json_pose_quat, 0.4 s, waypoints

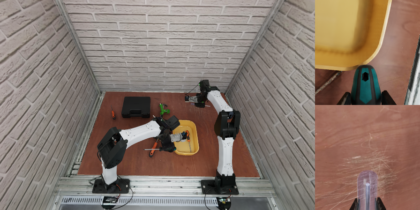R 543 -251 93, 35 10 -93, 93 -13 33, 20. L 189 -30 101, -13 -31 -94, -97 -16 19, 34. Camera -123 53 891, 63 0 -77, 1 -100 1
{"right": {"position": [0.543, -0.251, 0.093], "rotation": [0.081, 0.733, 0.655, 0.164], "gripper": 0.020}, "left": {"position": [0.189, -0.030, 0.101], "rotation": [0.165, 0.759, -0.628, 0.048], "gripper": 0.034}}

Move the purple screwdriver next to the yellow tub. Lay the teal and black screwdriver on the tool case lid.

{"right": {"position": [0.542, -0.251, 0.098], "rotation": [0.080, 0.732, 0.655, 0.169], "gripper": 0.000}, "left": {"position": [0.191, -0.032, 0.120], "rotation": [0.169, 0.758, -0.627, 0.065], "gripper": 0.000}}
